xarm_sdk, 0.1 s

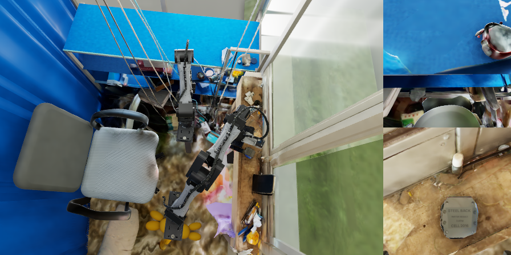R 308 131 341, 57 -21 -79, -40 -91 -5, 88. L -27 571 64, 2 69 -72, 100 -1 1, 48. Camera 63 -113 1335, -3 29 -96, 99 11 0
right.set_servo_cartesian([308.0, 130.9, 341.0, -176.3, -37.5, -26.0])
right.set_gripper_position(804)
left.set_servo_cartesian([-27.3, 571.5, 64.3, 178.8, -43.7, 90.1])
left.set_gripper_position(442)

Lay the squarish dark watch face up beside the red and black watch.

right.set_servo_cartesian([304.2, 121.2, 333.3, -180.7, -39.4, -24.1])
right.set_gripper_position(812)
left.set_servo_cartesian([-30.4, 572.5, 65.1, 179.6, -44.4, 90.3])
left.set_gripper_position(44)
